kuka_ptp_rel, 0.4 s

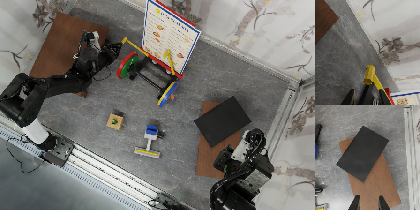R joints -9 71 84 -67 -5 -8, 299 -330 293, 57 1 -82, 2 -100 0, 25. L joints -8 110 48 40 0 -65, 495 233 99, 91 -14 -38, 27 -49 83, 32. Camera 203 -118 1022, 16 9 -98, 46 -89 -1

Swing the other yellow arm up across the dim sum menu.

R: GRIP(25.7)
L: PTP_REL {A1 0.30, A2 5.07, A3 5.75, A4 -0.74, A5 0.28, A6 0.10}
L: GRIP(33.5)
